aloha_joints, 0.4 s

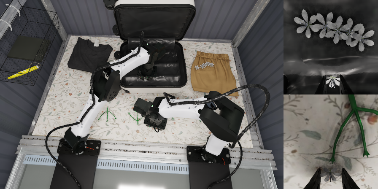R joints 65 102 55 -44 4 79, 135 -53 14, 7 -3 -100, -26 -97 1, 34. L joints -39 143 129 -75 -5 -38, 386 8 53, 7 5 -100, -1 -100 -5, 22. Camera -144 1 862, 47 2 -88, 6 -100 0
[-0.686, 2.490, 2.249, -1.309, -0.082, -0.670, 0.23, 1.130, 1.774, 0.969, -0.771, 0.075, 1.384, 0.37]

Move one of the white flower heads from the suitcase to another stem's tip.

[-0.683, 2.396, 2.322, -1.481, -0.080, -0.664, 0.20, 0.980, 1.646, 1.126, -1.032, 0.087, 1.190, 0.37]
